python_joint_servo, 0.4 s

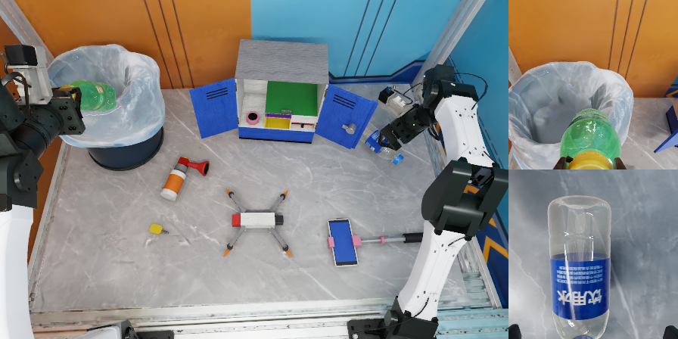R joints -15 134 125 -67 -12 -49, 502 -403 92, 27 14 -95, 58 -82 4, 93. L joints 8 80 95 -38 9 3, 416 335 403, 93 -3 -38, -2 -100 1, 30. Camera 2 18 860, 47 -3 -88, -5 -100 0
right.servo_j([-0.263, 2.346, 2.181, -1.178, -0.210, -0.859])
right.gripper.move(0.093)
left.servo_j([0.131, 1.390, 1.658, -0.655, 0.149, 0.048])
left.gripper.move(0.030)

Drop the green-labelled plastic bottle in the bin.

right.servo_j([-0.261, 2.359, 2.201, -1.228, -0.202, -0.870])
left.servo_j([0.197, 1.524, 1.713, -0.417, 0.226, 0.061])
left.gripper.move(0.000)
